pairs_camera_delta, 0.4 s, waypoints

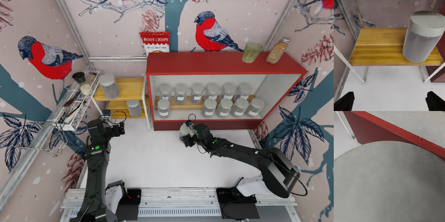R 123 149 861, -46 -8 88, 81 -45 38, 80. L -291 67 763, -1 -41 91, 100 -1 0, 91. Camera 883, 0 -65 -76

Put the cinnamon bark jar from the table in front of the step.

R: position x=+16 y=-48 z=-18 rotation rx=-0.2 ry=+24.9 rz=+24.2 grip=-6 | L: position x=+0 y=+0 z=+0 rotation rx=-0.1 ry=-0.1 rz=+0.0 grip=+1
